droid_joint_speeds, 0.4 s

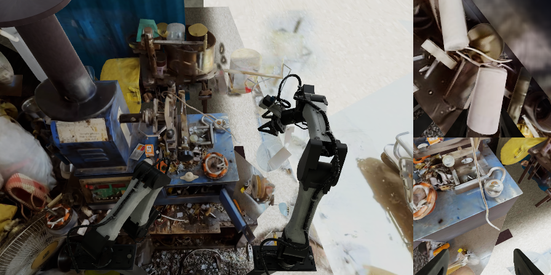R joints -10 123 112 -67 -49 -74, 469 -264 163, 26 71 -65, 94 -35 -1, 67. L joints -34 168 29 59 -35 -90, 194 297 -246, 43 40 -81, 82 -54 17, 32. Camera -142 -29 933, 57 -1 -82, 0 -100 2

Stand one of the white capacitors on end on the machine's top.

[0.00, 0.00, 0.00, 0.00, 0.00, 0.00, 0.28, -0.01, 0.00, 0.00, -0.02, -0.01, -0.01, 0.77]
